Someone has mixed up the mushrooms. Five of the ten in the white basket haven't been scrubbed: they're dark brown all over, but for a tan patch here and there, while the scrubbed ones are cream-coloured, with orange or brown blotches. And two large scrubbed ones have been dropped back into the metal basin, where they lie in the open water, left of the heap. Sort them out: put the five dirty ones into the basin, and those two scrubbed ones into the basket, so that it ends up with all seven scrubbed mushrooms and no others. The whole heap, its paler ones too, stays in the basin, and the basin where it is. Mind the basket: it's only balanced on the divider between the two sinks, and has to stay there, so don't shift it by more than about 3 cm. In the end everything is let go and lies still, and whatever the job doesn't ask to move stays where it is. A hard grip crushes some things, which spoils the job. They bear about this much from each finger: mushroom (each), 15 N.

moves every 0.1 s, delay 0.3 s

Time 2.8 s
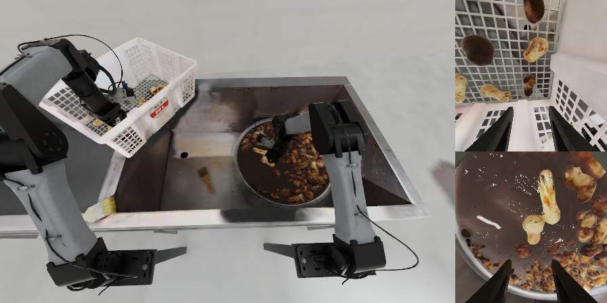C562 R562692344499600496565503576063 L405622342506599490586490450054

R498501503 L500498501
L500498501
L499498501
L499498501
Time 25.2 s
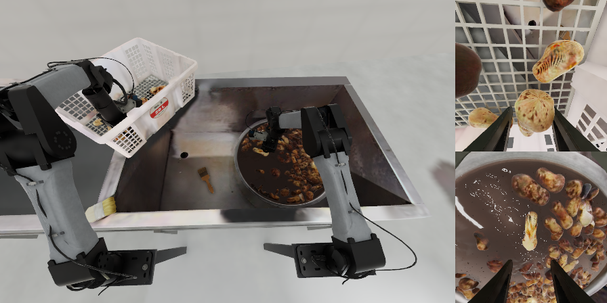C562 R556693360495600508533494594060 L403637345500599490585494448056

R500498502
R499498502
R500498502
R500498502
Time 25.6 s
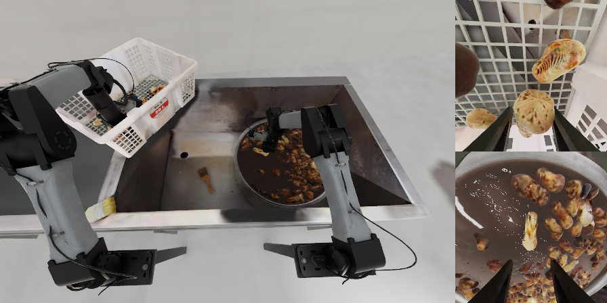C562 R556693360495600508533494594060 L403637345500599489585494448056

R500498502
R500498502
R500498502 L500494501
R499498502 L500489501
R499498502 L500475504
R499498502 L499461507
R500498502 L497456519508493501500
R499498502 L495458527512486502500
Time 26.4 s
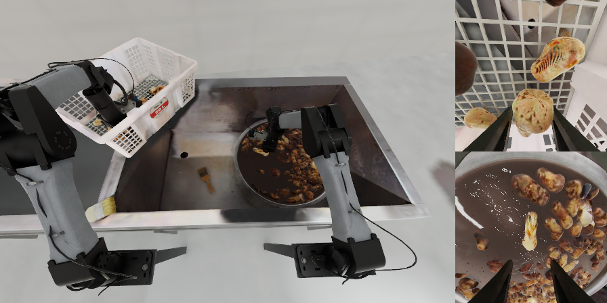C562 R556693360495600508533494594060 L403636344501599488585493448056

R499498502 L493473537517472502506
R499498502 L491486544520461502506
R500498502 L492494543520458499506
R500498502 L493495539518458496500
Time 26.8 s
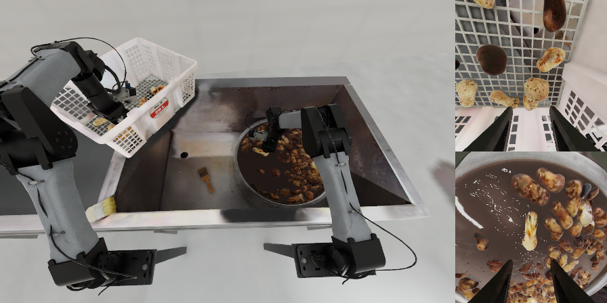C562 R556693360495600508533494594060 L402625349499600494589498455058

R500498502 L495495528513466495505
R499498501 L496497519509474495500
L498496512506484496500
L499493508505491497500
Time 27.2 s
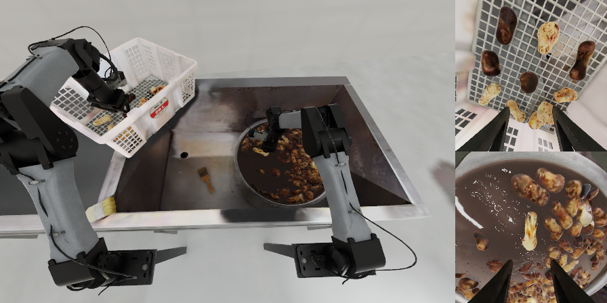C562 R556693361495600508533494594060 L400624362495599515599506491065

L499492505503495498500
L499492504502498498500
L499492503
L499492504
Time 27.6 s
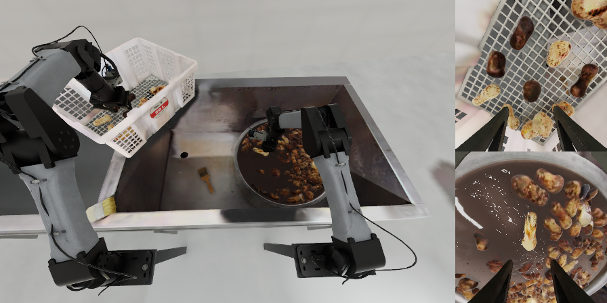C562 R556693361495600508533494594060 L399625366495598519600503509068

L499492504
L500493503
L501496501
hold
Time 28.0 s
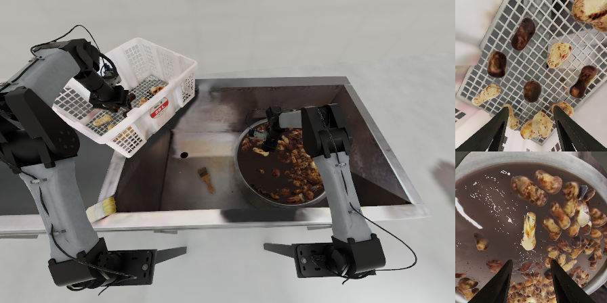C562 R556692361495600508533494594060 L399625366496598519599502510068

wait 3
R503506499498501501500 L500503499500501501496
R505511498496501501500 L500506498501502501500
R508525498494502502500 L501517498501505500495
R511542494491503503500 L502524495500507500495
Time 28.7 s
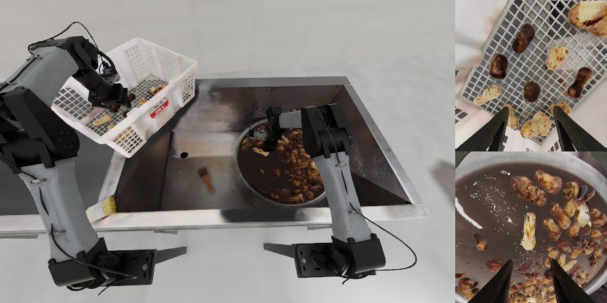C562 R556692361495600508533494594060 L399623367496598520599502510067

R513559484489503502496 L502521497501507501495
R512567477489502501500 L501519498500505501495
R507559478492501500495 L500514500501504501495
R503548482494501500495 L500515501501503501495
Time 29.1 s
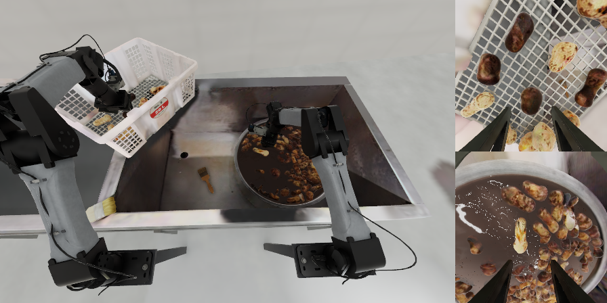C562 R555693367492599509534494594060 L399632367497598521600501508060

R503537484495501500495 L501516497499503500495
R503532486495501500500 L501515496498503500495
R504528484495500500495 L501513496498502500495
R504527482494500499495 L501513495497502500495
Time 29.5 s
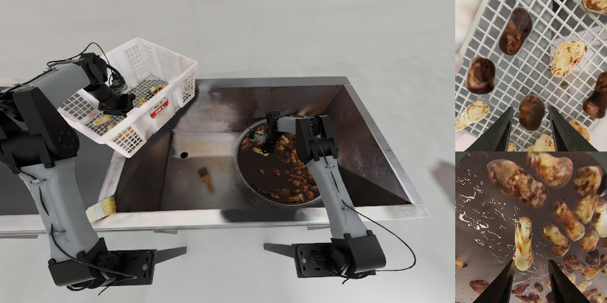C562 R557705364492600505535498594053 L399636368497597523600502506053

R504526481494501499495 L501513494497502500495
R505526481494501499495 L501513494497502500495
R505526480494501499495 L501512495497502500495
R505526480494501499495 L501511495497502500495
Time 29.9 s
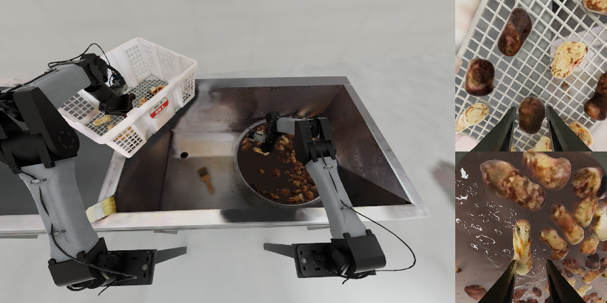C562 R556706365491599506535498594046 L399636369497597524600502505046

R505524481494500499495 L501510495498502500495
R506521484496501498500 L501507496499501500495
R507516488497501498495 L501502498499501500495
R508514490498501497495 L501500498499501500495
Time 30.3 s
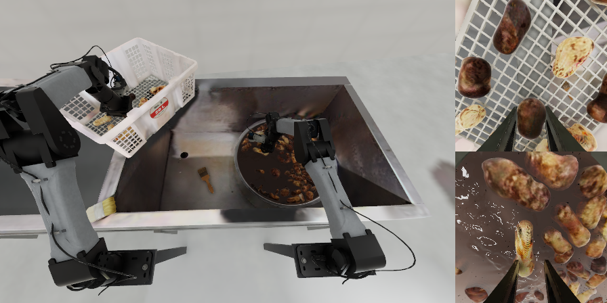C562 R556708364490599504535500594039 L399638368497597522600502505039

R508513490498501497495 L500499499499500500495
R508512491498501497500 L500499500500500500495
R508512491498501497495 L500499500500500500495
R508512491498501497495 L500499500500500500495
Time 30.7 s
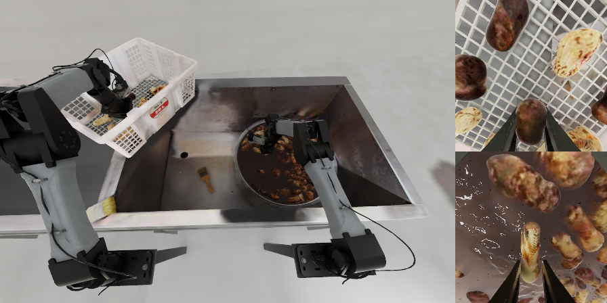C562 R555709363488599502535502594033 L399639367497597522600502503033

R508512491498501496495 L500499500500500500495
R508512491498501496500 L500499501500500500509
R508512492498501496500
R508512492498501496500
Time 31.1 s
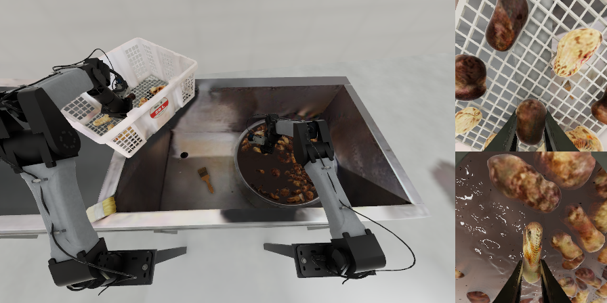C562 R555709363488599502535503594027 L399639367497598522600502503032

R508512492498501496500 L500498502
R508512492498501496500 L500499502
R508512492498501496500 L499499502
R508512492498501496500 L500499502
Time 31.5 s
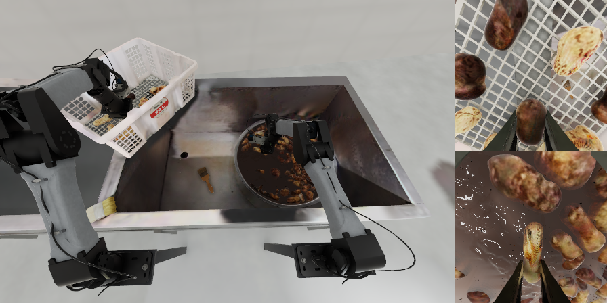C562 R555709362488599502535503594027 L399639367497598522600502503032

R508512492499501496500
R508512492499501496500
R508512491498501496500
R508512491498501496500
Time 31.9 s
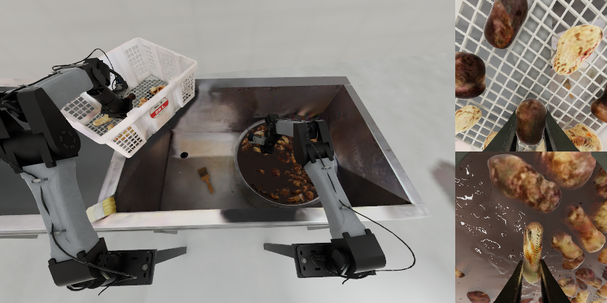C562 R555709362488599502535503594027 L399639367498598521600502503032

R508512492498501496500
R508512492498501496500
R508512492499501496500
R508512492499501496495
R508512491498501496509
R508512491498501496500
R508512492499501496500
R508512491498501496500
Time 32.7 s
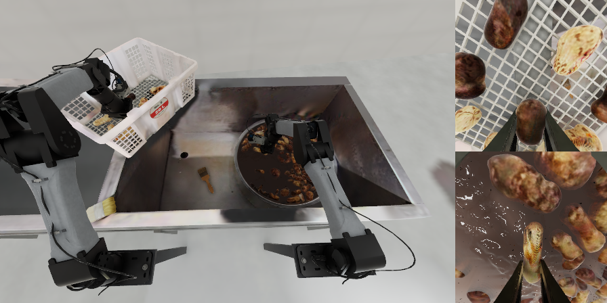C562 R555709363488599501535503594026 L399639367498598521600502503032

R508512491498501496500
R508512492498501496500
R508512491498501496500
R508512492498501496500
R508512491498501496500
R508512492499501496500
R508512491498501496500
R508512491498501496500
R508512491498501496500
R508512491498501496500
R508512491498501496500
R508512491498501496500
R508512491498501496500
R508512492498501496500
R508512491498501496500
R508512492498501496500
R508512491498501496500
R508506492499501496500 L500494499
R508501491498501496500 L500489498
R509488491498501496500 L500475497
R509474491498501496500 L500463496
R505454491499503499500 L505444500505501500500
R499435497503505504500 L509430503508501500500
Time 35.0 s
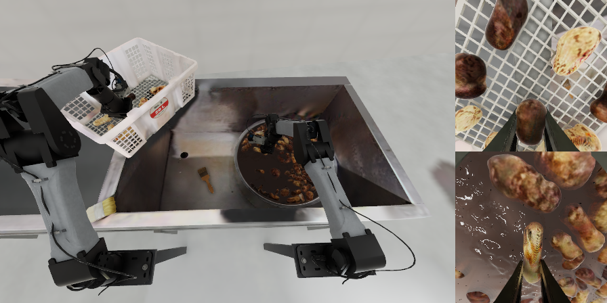C562 R555709362488599502535502594027 L399639367498598520600502503032

R488414504510510512500 L520411504513503499500
R478398511517514518508 L531395508518505499500
R470391506519518525500 L546389506521508498500
R467393496517519528500 L555392503522509498500
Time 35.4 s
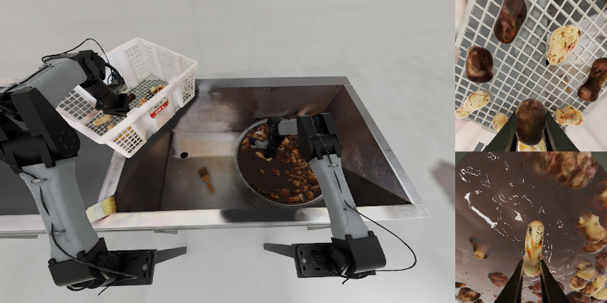C562 R558704353491600497537506593026 L400630364499599517600501503032

R500500500500500500508 L500500500500500500500
R500500500500500500500 L500500500500500500500
R502509497 L492515496496498500500
R498487493501500502508 L500500494
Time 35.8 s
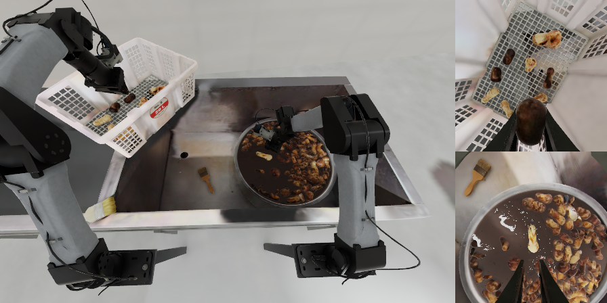C562 R552678354476595519550496587024 L411603368501594535600501495032

R496476511505499502500 L503494494
R496475513506499502500 L503494494
R496475513506499502508 L503494494
R496475512505499502500 L503494494
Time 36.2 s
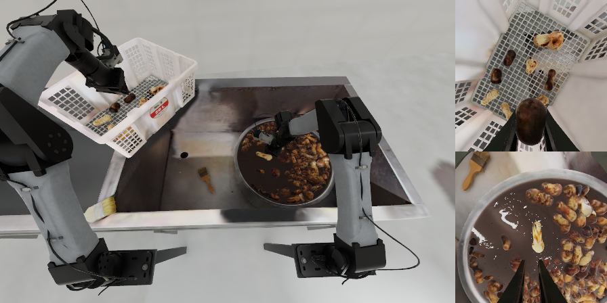C562 R554685351479597514549499587021 L409607369500594533600501497032

R496477511505500502500 L503492495
R497482508504500502508 L503489497
R497491502 L503489498
R497499499 L502492499
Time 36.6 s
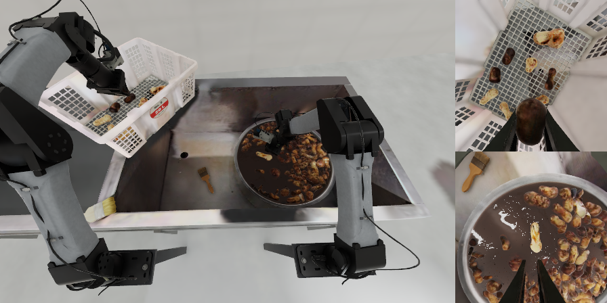C562 R553683352478596516549496587019 L409608368500595532600501497032

R498502498499499501508 L501497499
R499501499
L499503500
R499501499499500500508 L499503500
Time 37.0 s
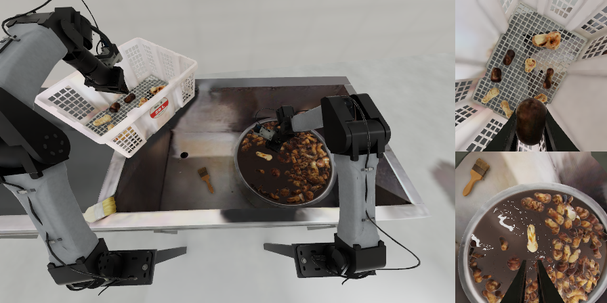C562 R553679354477596519549494587017 L410605368500594534600501496032

L500503500
L500503500
R500501500500500500508 L500503500
L500502500
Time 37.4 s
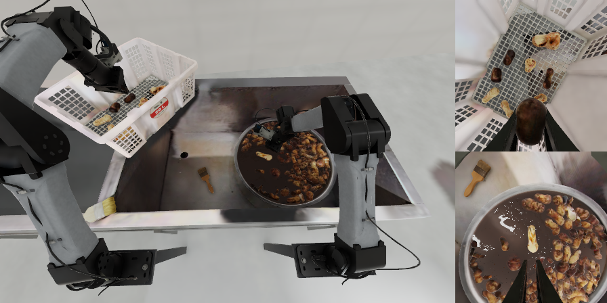C562 R553679354477595519549495587015 L410605368500594534600501496032

L500502500
R500501500500500500508 L500502500
L500502501
L500502501
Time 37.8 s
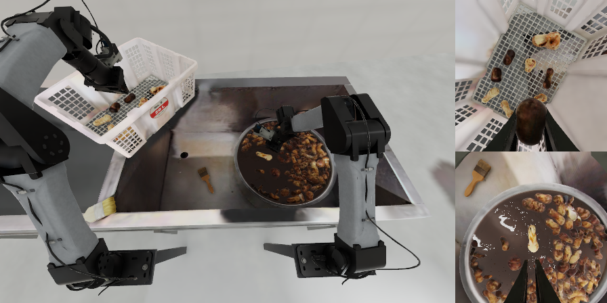C562 R553679354477595518549495587013 L410605368500594534600501496032

R500501501500500500508 L499502501
L500502501
hold
R500501501500500500508
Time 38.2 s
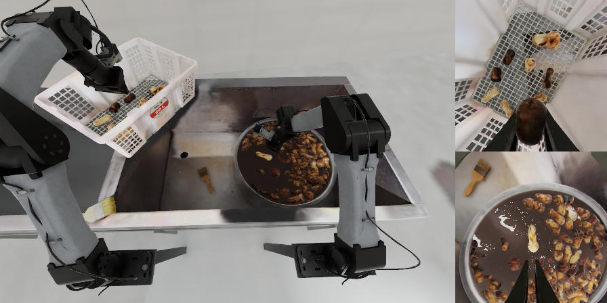C562 R553679354477595518549495587011 L410605367500594533600501496032

hold
hold
hold
hold
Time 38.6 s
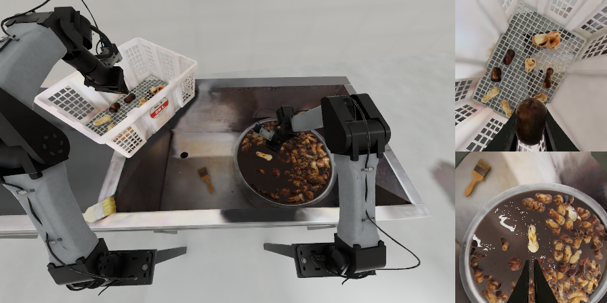C562 R553679354477595518549495587009 L410605367500594533600501496032

hold
R500502499
R500502498
R500502498
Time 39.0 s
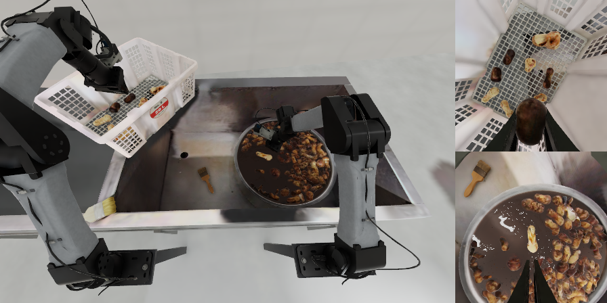C562 R553679354477595519549495587008 L410605367500594533600501496032

R500502498
R500502498
R500502498
R500502499
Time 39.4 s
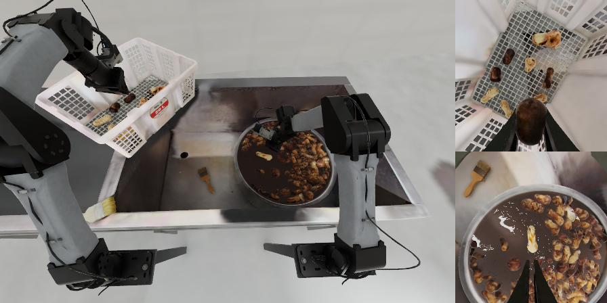C562 R553679354477595519549495587008 L410606368500594533600501496032

R500502498
R503506498498499498514
R505510498496498496513
R511520499492496490521
R518528501489494485515
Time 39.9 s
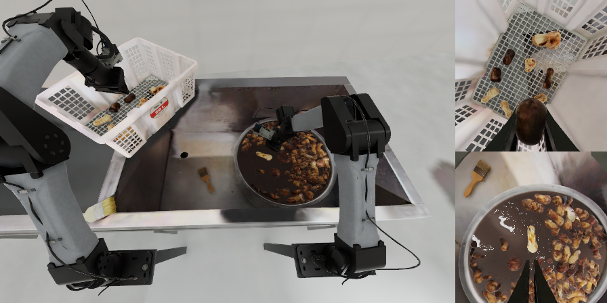C562 R553679354477595519549495587012 L410605368500594533600501496032

R522531504489493483522
R523531504490492482516
R519522505494493485523
R516514505497494488516
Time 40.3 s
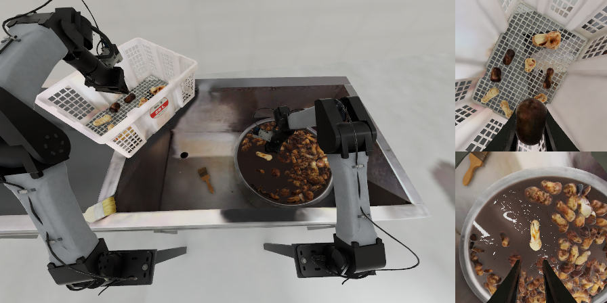C562 R555685353484598506545502589039 L410605368500594533600501496032

R511505504499496492507
R507501503501498495500
R505500502501499496500
R504500500500499497500
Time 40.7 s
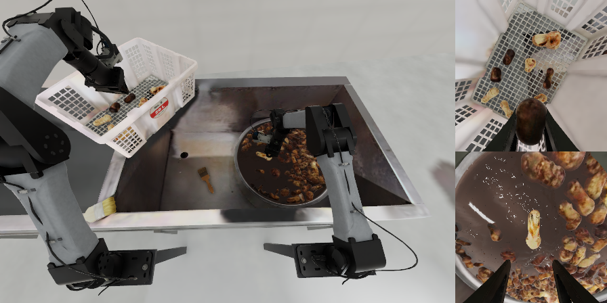C562 R560693353495600497540505591066 L410605368500594533600501496032

R504500499500499497500
R503501499
R503501499
R502500499
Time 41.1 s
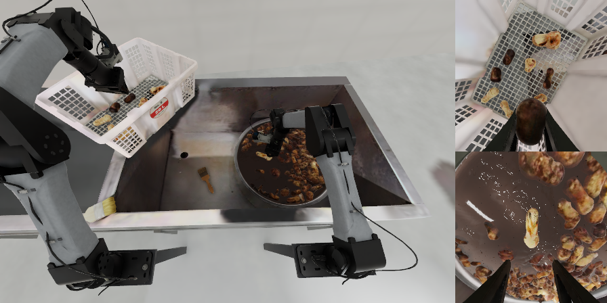C562 R561693354497600497540504592066 L410605368500594533600501496032

hold
hold
hold
hold
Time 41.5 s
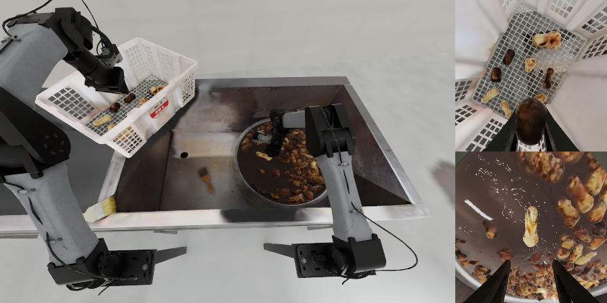C562 R561693354499600497539503592066 L410605368500594533600501496032

R500506498
R500511497500501500500
R501524496499503500495
R501536494499504500495
R501541495500504500495
R500537499501504500495
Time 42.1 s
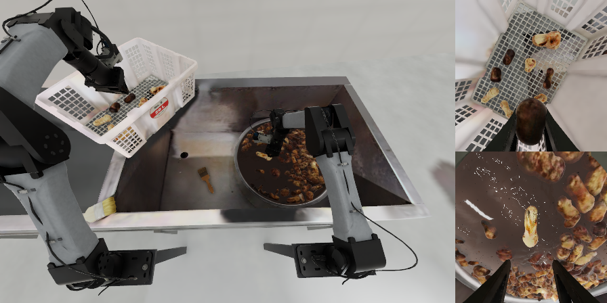C562 R562694354499600497539503592065 L410605368500594533600501496032

R500527505502503500495
R499521509502503500495
R499514509503502500495
R499510507502502501495
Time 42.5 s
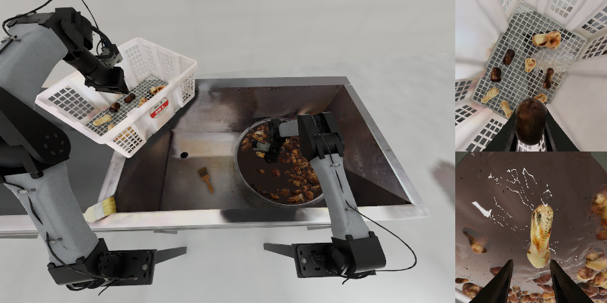C562 R562708350500600494540506591057 L410605368500594533600501496032

R499505505502502501495
R499502506502502501495
R499500506502502500495
R499500506502502500495
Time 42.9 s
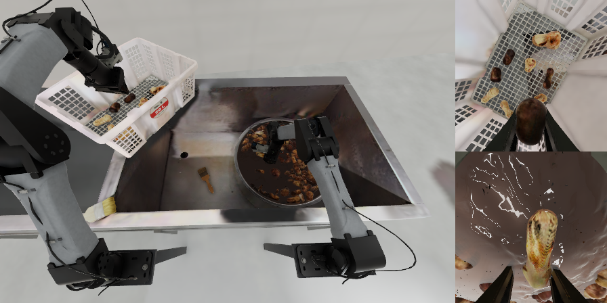C562 R562713350500600495540505591050 L410605368500594533600501496032

R499500506502502500495
R499500506502502500495
R499501505501502501495
R499501503501502501495
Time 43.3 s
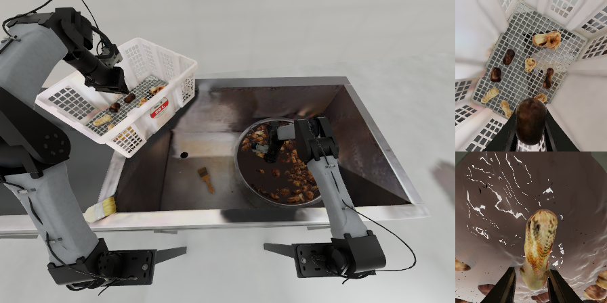C562 R562713351500600495540504591043 L410605368500594533600501496032

R500501500500501500495
R500500499500501500495
R500500499500500500495
R500501499500500500495
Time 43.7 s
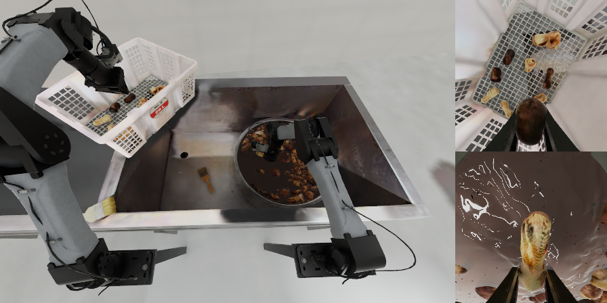C562 R562713352500600497542503591036 L410605368500594533600501496032

R500500498500500500495
R500500498499500500495
R500500497499500500495
R500501497499500500509
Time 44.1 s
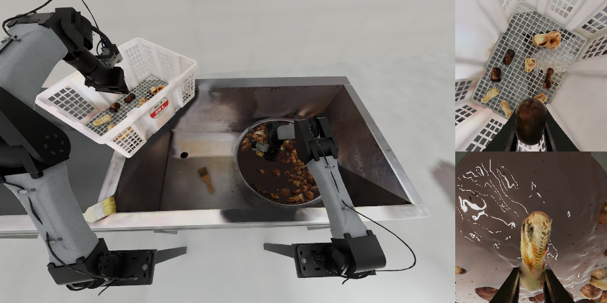C562 R562713353500600497542503591032 L410605368500594533600501496032

R500500497
R500500497
R500501497
R500501497
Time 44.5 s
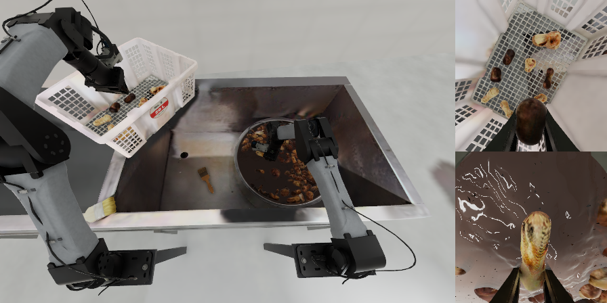C562 R562713353500600497542502591032 L410605368500594533600501496032

R500500497
R500500498
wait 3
R500495500 L504492500501501500500
R500490500 L509485500502502499500
R500476501 L521466500507504498500
R499463504 L531452501510505498500
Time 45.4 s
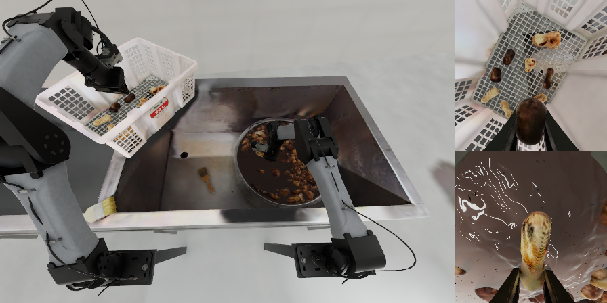C562 R562713352500600497542503591032 L410605368500594533600501496032

R495443509504501504500 L547435497514508498500
R491426518509503508500 L558418495519510498500
R481409522515508516500 L570422489519513499500
R474402521519512523500 L576436484516514500500
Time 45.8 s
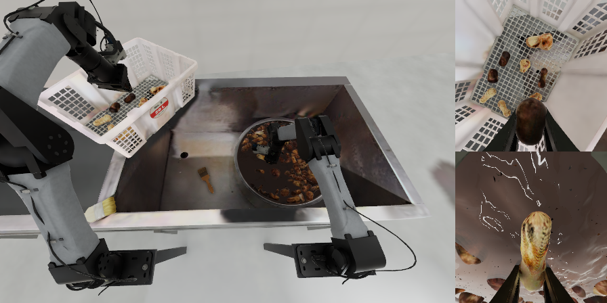C562 R563711346501600491543508590032 L416601368502594534600501492032

R469401511519514529500 L578469480511515502500
R468403503518515532500 L576500477505515504500
R468404498517515535500 L568529478500514505500
R468403497517515537500 L561543480499512505500
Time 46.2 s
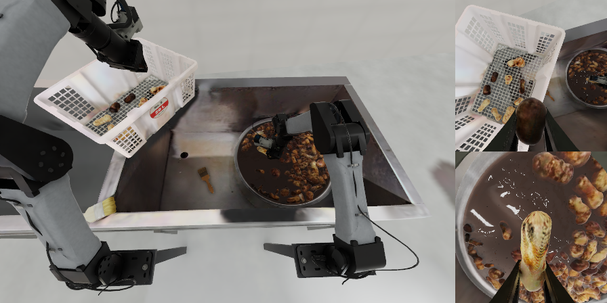C562 R558688346487599503547504588032 L441580366509586551597504476032

R467401496517513539500 L552553483499511504500
R466400493516512540500 L546556484499510503500
R467400491515509540500 L542558485499510502500
R468401487513506540500 L540565486498510502500
